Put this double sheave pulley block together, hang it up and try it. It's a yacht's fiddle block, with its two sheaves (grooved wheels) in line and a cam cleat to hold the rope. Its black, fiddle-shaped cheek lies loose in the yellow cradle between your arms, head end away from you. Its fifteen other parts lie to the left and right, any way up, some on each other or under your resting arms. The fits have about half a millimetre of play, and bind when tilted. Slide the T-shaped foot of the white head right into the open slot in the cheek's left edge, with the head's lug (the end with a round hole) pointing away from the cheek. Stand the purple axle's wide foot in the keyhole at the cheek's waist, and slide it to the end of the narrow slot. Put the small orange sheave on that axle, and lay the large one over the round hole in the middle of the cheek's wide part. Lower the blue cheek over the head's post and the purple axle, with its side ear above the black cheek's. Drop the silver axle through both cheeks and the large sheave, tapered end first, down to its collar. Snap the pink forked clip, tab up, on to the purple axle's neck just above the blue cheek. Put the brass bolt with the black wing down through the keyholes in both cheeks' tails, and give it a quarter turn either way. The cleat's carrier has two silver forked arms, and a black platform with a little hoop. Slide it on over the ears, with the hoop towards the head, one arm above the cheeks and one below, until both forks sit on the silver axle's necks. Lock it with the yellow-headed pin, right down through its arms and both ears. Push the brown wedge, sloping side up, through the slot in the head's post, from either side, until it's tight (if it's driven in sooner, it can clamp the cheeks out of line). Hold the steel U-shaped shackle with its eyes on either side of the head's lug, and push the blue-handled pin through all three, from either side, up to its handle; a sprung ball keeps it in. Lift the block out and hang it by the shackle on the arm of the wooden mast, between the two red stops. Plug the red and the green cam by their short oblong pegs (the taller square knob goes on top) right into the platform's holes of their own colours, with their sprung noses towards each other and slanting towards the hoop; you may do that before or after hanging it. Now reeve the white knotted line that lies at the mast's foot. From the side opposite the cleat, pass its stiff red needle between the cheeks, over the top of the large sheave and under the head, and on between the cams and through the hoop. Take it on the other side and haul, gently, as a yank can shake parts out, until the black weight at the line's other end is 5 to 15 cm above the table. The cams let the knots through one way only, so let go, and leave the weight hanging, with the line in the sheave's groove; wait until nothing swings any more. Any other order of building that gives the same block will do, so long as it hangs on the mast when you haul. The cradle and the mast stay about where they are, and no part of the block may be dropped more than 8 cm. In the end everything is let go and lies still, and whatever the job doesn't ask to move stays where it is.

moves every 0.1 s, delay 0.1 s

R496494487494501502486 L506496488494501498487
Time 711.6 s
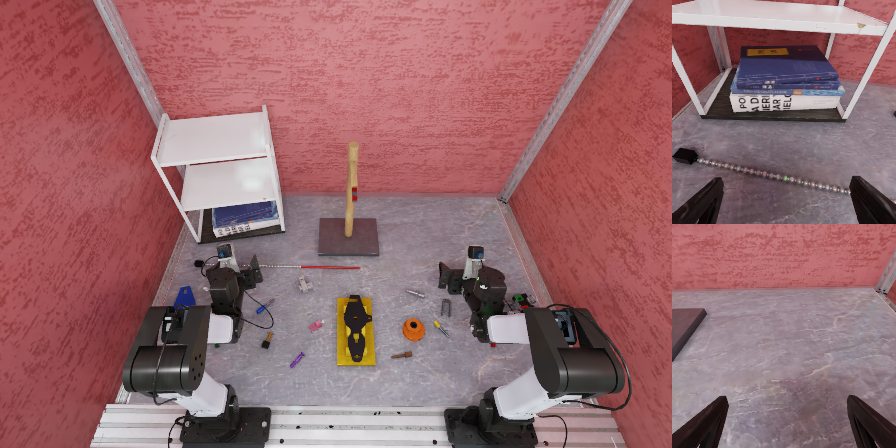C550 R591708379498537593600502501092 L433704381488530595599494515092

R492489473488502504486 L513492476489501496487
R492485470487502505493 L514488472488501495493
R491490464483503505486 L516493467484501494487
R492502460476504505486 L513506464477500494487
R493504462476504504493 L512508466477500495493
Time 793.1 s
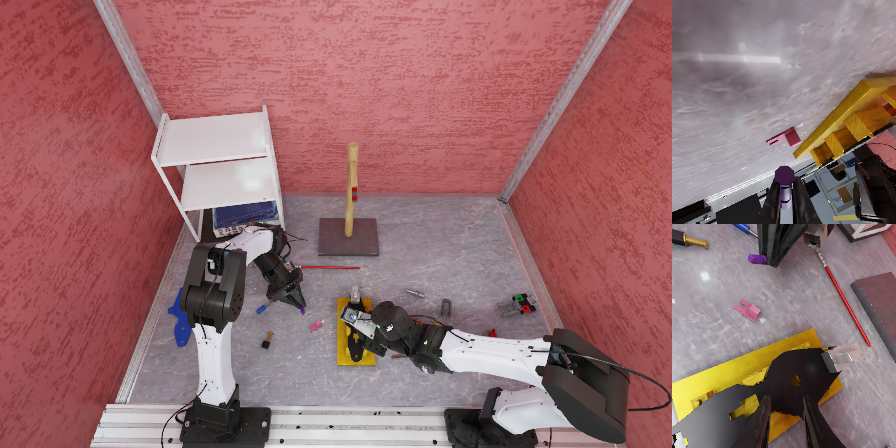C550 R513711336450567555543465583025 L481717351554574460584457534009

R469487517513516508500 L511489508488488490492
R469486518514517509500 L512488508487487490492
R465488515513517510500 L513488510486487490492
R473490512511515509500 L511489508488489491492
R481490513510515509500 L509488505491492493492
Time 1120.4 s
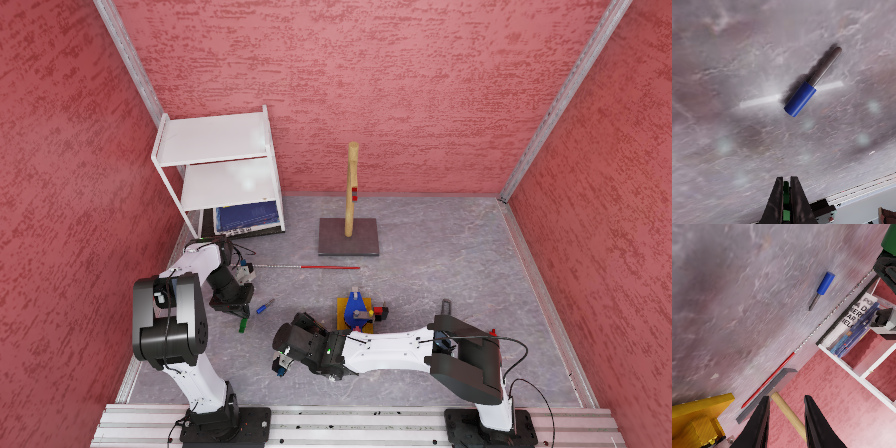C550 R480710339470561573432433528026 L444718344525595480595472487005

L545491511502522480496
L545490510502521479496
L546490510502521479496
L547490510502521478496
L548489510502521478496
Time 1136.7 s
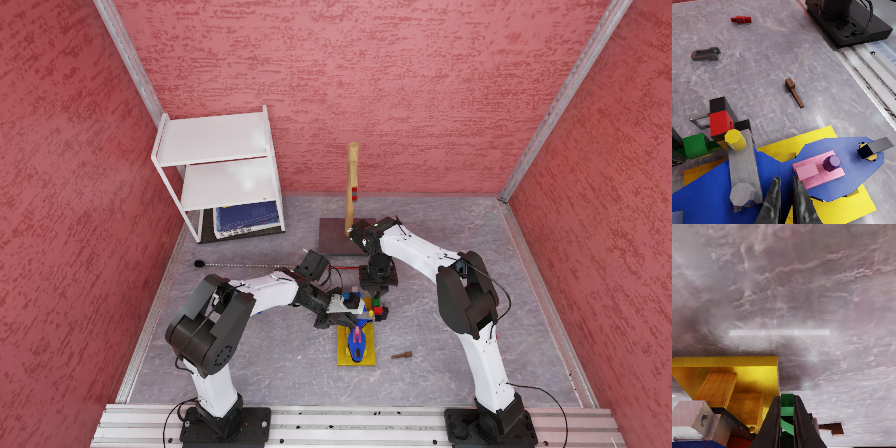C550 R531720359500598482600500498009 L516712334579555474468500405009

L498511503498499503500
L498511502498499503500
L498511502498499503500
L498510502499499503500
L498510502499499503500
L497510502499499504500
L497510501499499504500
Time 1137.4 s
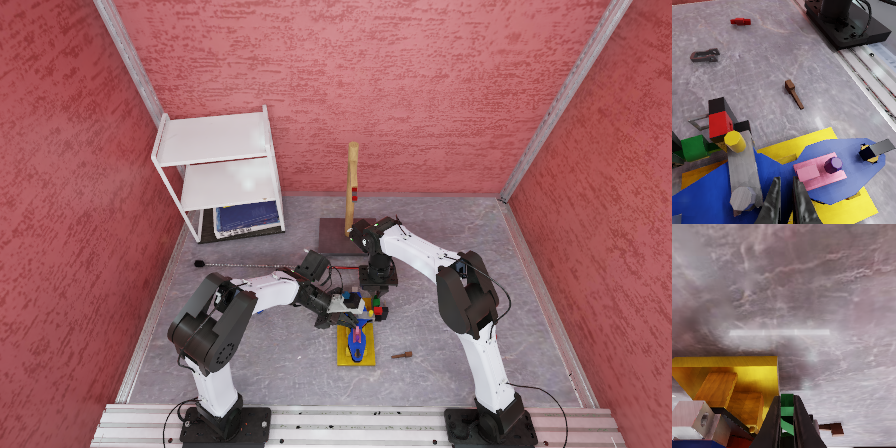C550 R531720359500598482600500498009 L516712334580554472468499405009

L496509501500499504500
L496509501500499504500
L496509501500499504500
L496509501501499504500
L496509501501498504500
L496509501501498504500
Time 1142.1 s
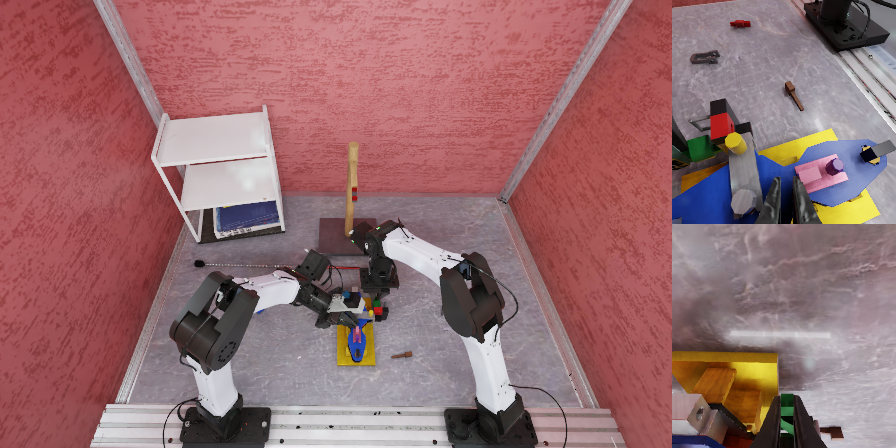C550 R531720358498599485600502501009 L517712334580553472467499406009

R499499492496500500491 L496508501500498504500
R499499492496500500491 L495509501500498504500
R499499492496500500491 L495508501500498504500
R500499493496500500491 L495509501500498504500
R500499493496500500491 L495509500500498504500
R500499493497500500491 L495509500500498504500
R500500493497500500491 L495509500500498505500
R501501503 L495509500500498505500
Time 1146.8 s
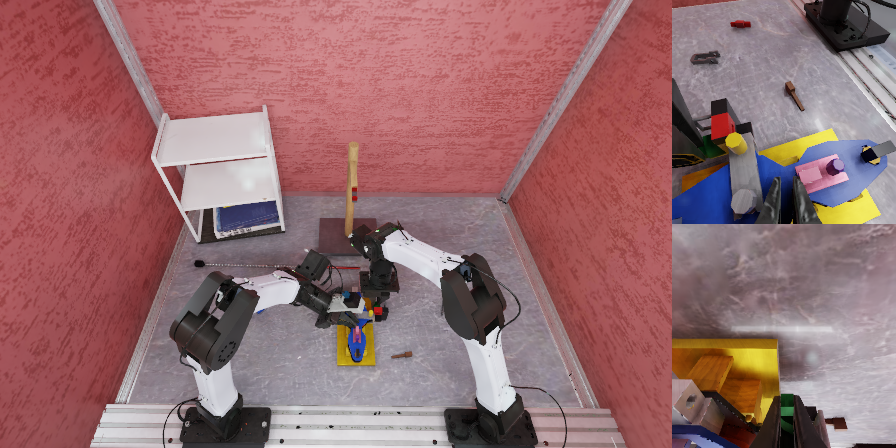C550 R531720354498598481600502499010 L517712334580553472467499406009

R499500500500500500507 L496508500500499504500
R501501502 L496508501500498504500
R501501502 L496508501500498504500
R501501502 L496508501500498504500
R502496504 L495508501500498504500
R503491506 L495508500500499504500
R504484507 L497497501501499503500
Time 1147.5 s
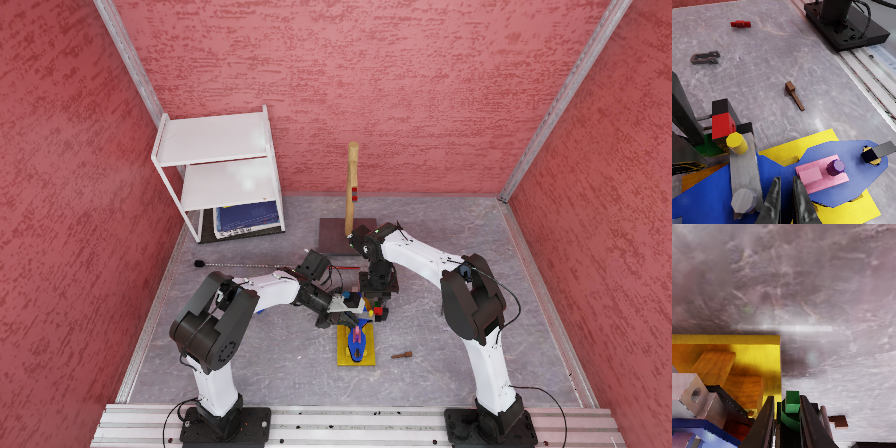C550 R530719353498598480600502499019 L517712334580553472467499406009

R504481509 L499485501501499501500
R506475508502497501500 L485482501501493502500
R506471515507493503500 L470479500502486503500
R506473516512486506500 L458481499501481502500
R507475515514481508500 L456482499501479500500
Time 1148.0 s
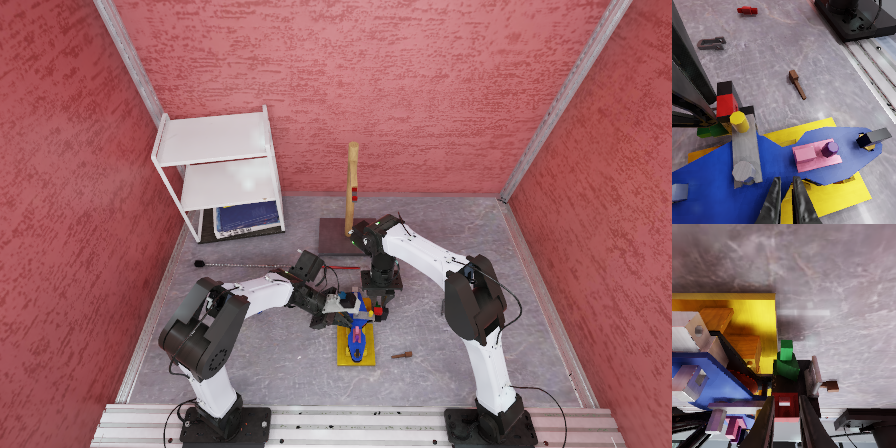C550 R531710348499596471600501501019 L510712335578559480476499403009

R506482515514483508500 L472481500501484497500
R507490514514480507500 L476477501504484494500
R508497514514478508500 L476475504506483493500
R506501517514481506500 L482474504506487492500
R505501519516480508508 L482473506506486492500
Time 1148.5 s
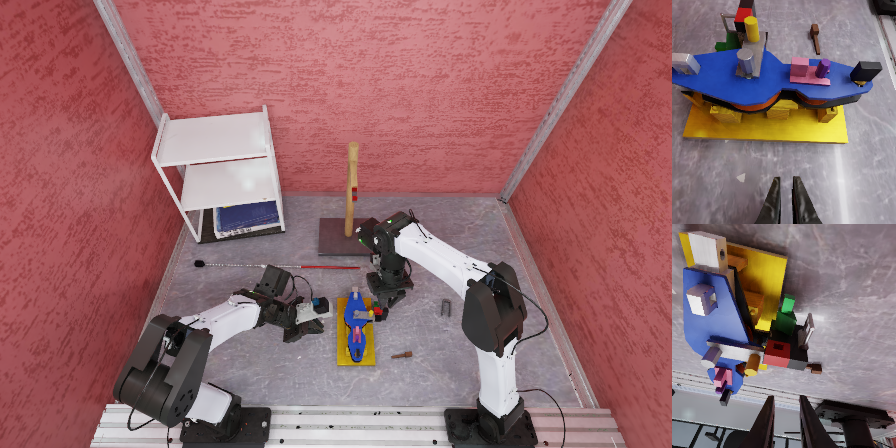C550 R535702342498596472597509522019 L492715333574567500504495400009

R503501520517478510508 L479475505506484492500
R505505517518474511505 L471478502506480492500
R504506517519472512500 L470477503507478492500
R503508518520472512500 L472477504507478492500
R502509519520471513500 L473479503506478493500
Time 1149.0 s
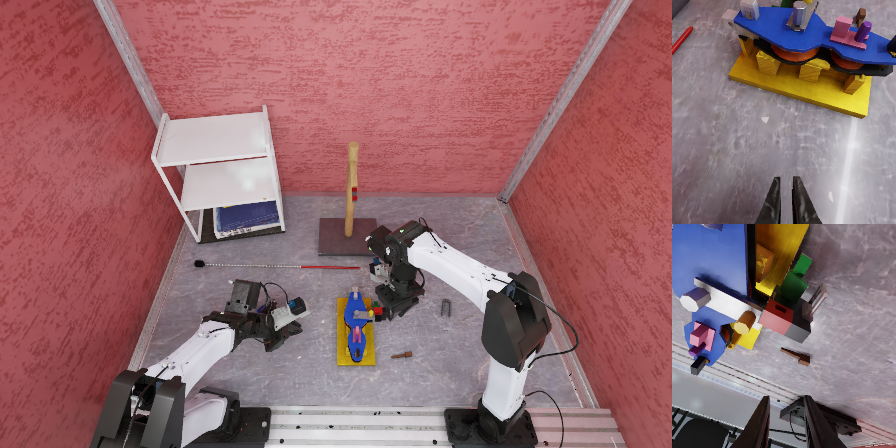C550 R540701334497596473586517549026 L476714333568568527537500407009

R501510521520471513500 L474481502505479493500
R501510521521471513500 L474482501505479493500
R501510521521471513500 L486483501505487492500
R501509520521471512500 L499482501505495492500
R500509521521471512500 L508482501505502492500
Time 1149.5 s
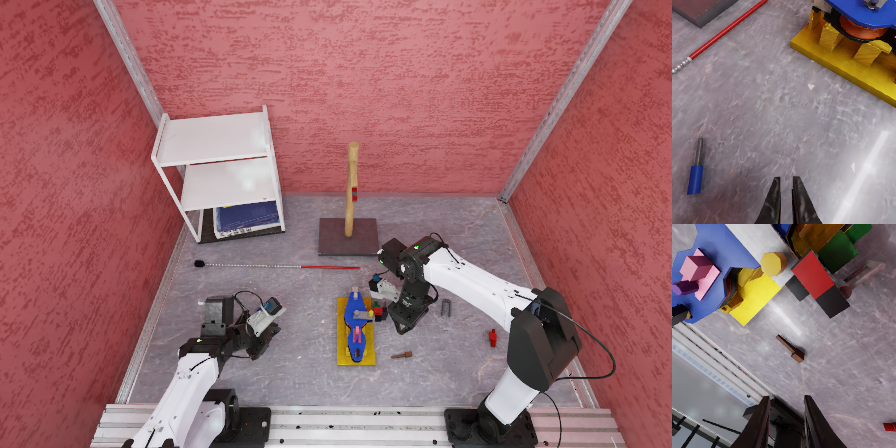C550 R545703328494597476566522572026 L465714334557568546561502421009

R499509521521471512500 L510481503506503493500
R500511520521471512500 L510481503507504493500
R500511519521471512500 L511480503507504493500
R499514519521471511500 L511482503506505493500
R498517519521472511500 L510483502506505493500
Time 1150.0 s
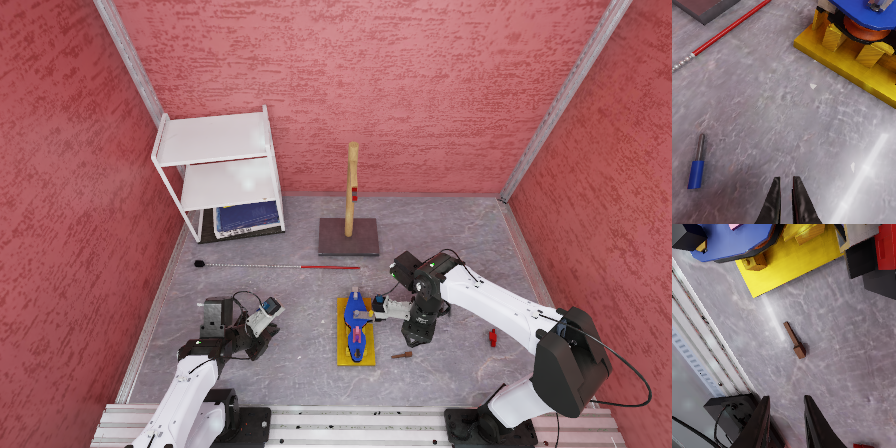C550 R549705321491598480536522591026 L464714333557568547563501422009

R498521520521473511500 L509486502505504494500
R497522522521476510500 L506488503504503496500
R494519526520479510500 L503492503503502498500
R492516529520482509500 L501495503
R491514530519485509500 L500497503
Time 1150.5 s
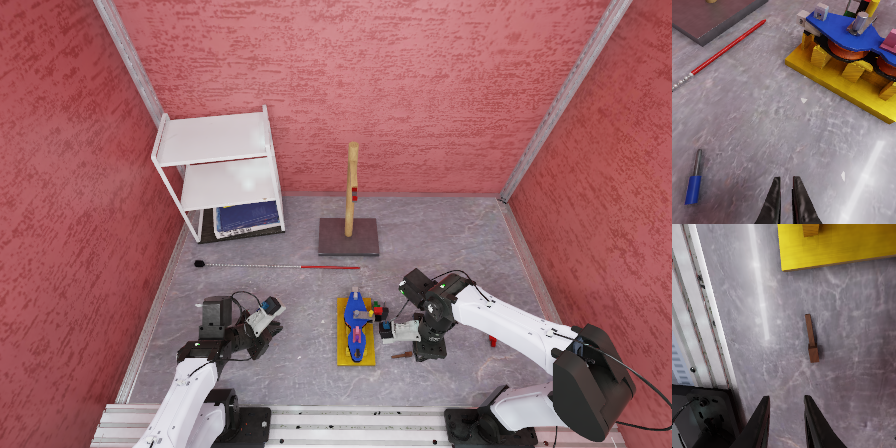C550 R553713315489598483506517598026 L467710333563563547560500420009

R491512529518488508500 L499498502
R491511529517490507500
R491510529517491507500
R492510528517492507500
R492510528517492507500
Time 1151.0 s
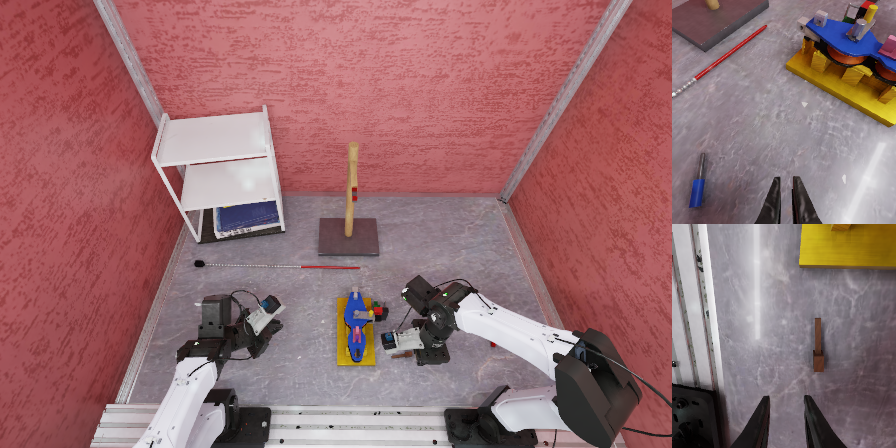C550 R554716314487598485493514599026 L467709334563562547560501420009

R491507529516494506500
R490505531515496506500
R489503532514498505500
R490503531514499505500
R490503531514499505500
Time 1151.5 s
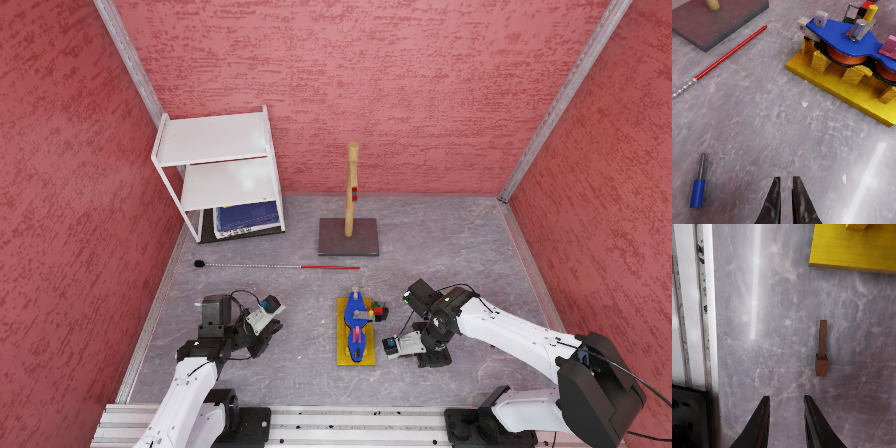C550 R554717313486598486489512599026 L467709334563562547560501420009

R490503531514499505500
R491503529513500504500
R492502525511500503500
R494502521509501503500
R494502516507501502500
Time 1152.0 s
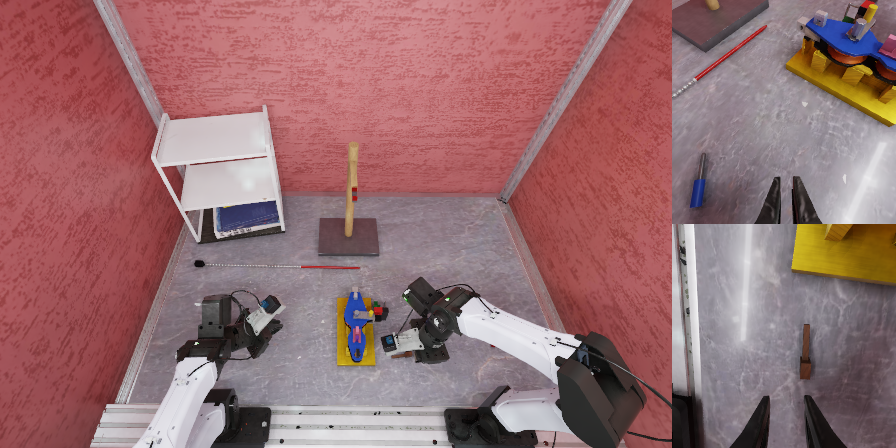C550 R553718318484599494487504599026 L467710334563562547560501420009

R495501511505501502500
R496501506
R498500503
hold
hold
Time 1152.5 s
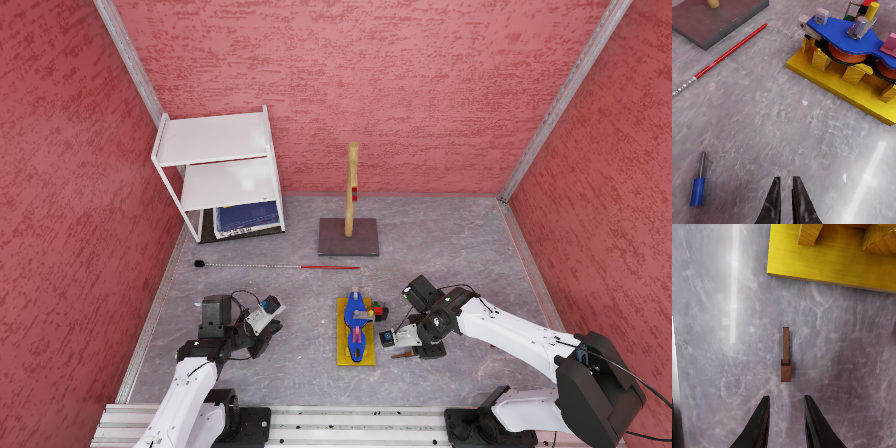C550 R552718321482598499487499599026 L467710334562562547560501420009

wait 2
R500509498
R500516498
R500516499
R498513501500501501505
R495510504501501501505
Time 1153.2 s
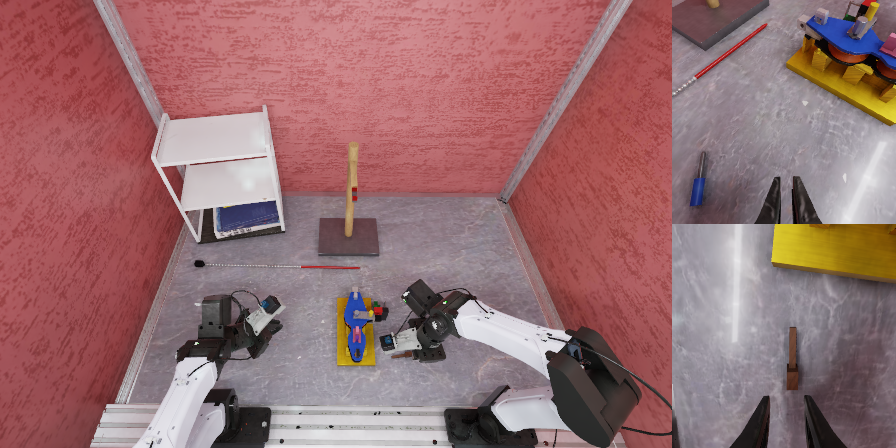C550 R553723320484599497487501599028 L467710334562562547560501420009

R496508503
R496508502
R497508501
R497508500
R497509500
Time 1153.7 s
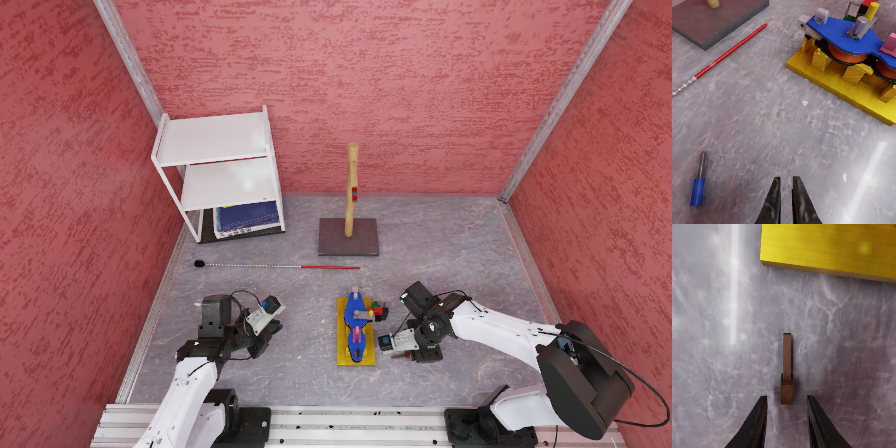C550 R552726321483599498488500599030 L467710334562562547560501420009

R496508500
R496508501
R497505500
R497503500
R498501500
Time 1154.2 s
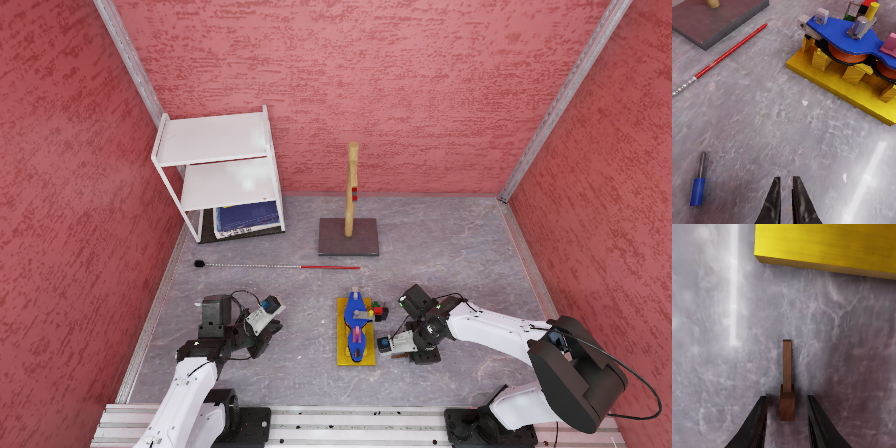C550 R552729321483599498488500599030 L467710334562562547560501420009

R498501500
hold
hold
hold
R499500499500501500470
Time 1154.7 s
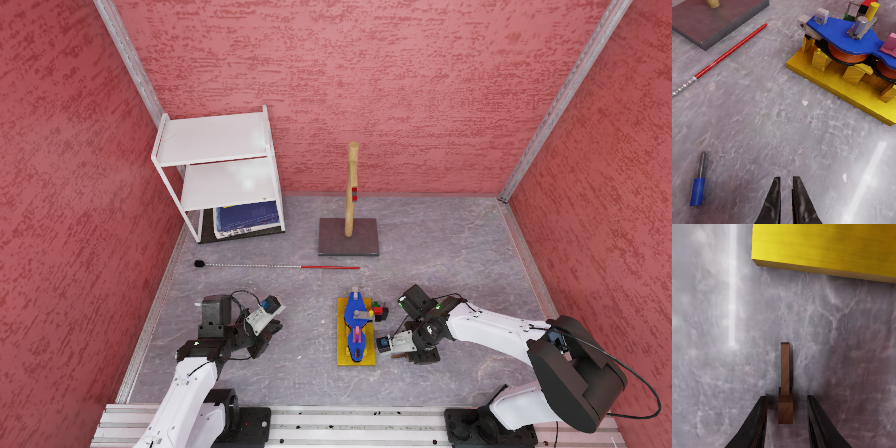C550 R551729321483598498488500599030 L467710334562562547560501420009

R500500499500501500470
R500500500500500500488
R500500500500500500492
R500500500500500500492
R501500500500500500491
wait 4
R501486500 L512498501503506503500
R501471501 L523496501507513506500
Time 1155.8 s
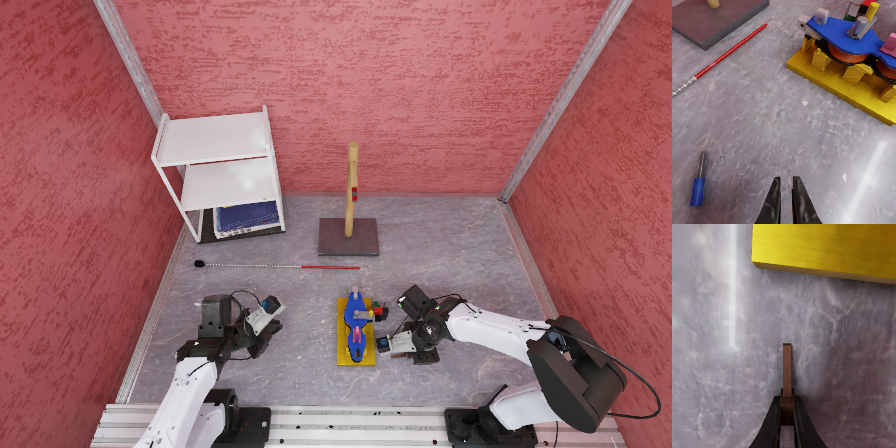C550 R551729321483598498489500599009 L467710334562563547560502420009

R497458507500501500491 L529494503510517508500
R491450516501502502491 L527493506512516508500
R491457515 L521494509512511507500
R492463515499502500491 L520493509512510506500
R490465516497503499491 L521493509513510505500
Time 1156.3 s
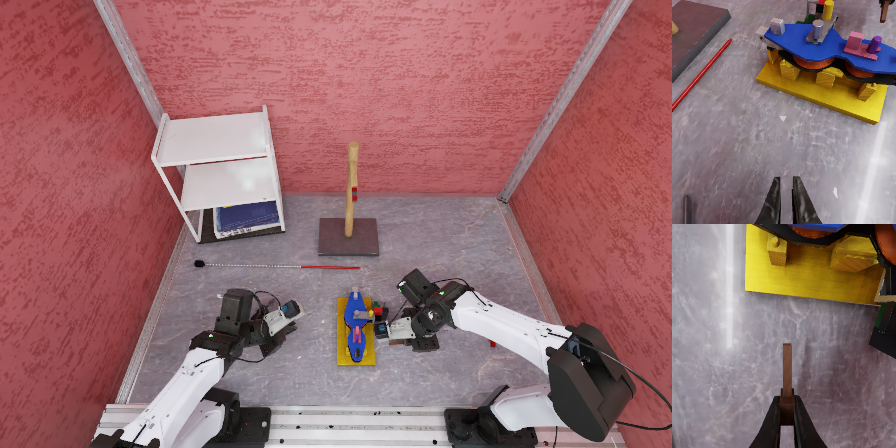C550 R548716325481598501490498599009 L477710333566565538541511410009

R486464522497503499491 L523491510514511505500
R490473516498503500491 L517492509511507504500
R490477517497503500491 L518491509512507503500
R488478519497504500491 L521491509513508503500
R481474529497505500491 L526491508514510504500
